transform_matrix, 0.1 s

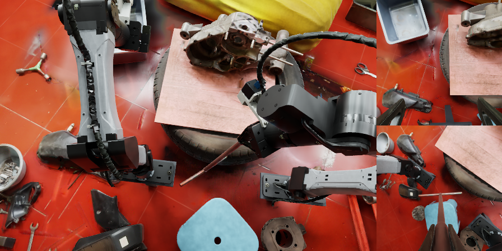R 50 -26 527, 13 48 -87, 58 -75 -33, 18. L 279 290 534, 50 -1 -87, -1 -100 0, 93. Camera -142 80 1066, 36 4 -93, 12 -99 0
right matrix: 0.806 0.577 0.128 0.050 0.460 -0.749 0.477 -0.026 0.371 -0.326 -0.869 0.527; gripper: 0.018
left matrix: 0.868 -0.014 0.496 0.279 -0.011 -1.000 -0.010 0.290 0.496 0.003 -0.868 0.534; gripper: 0.093

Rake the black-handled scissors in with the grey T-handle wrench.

right matrix: 0.750 0.584 0.310 0.095 0.400 -0.774 0.491 -0.042 0.527 -0.244 -0.814 0.550; gripper: 0.005
left matrix: 0.868 -0.014 0.496 0.279 -0.011 -1.000 -0.010 0.289 0.496 0.003 -0.868 0.534
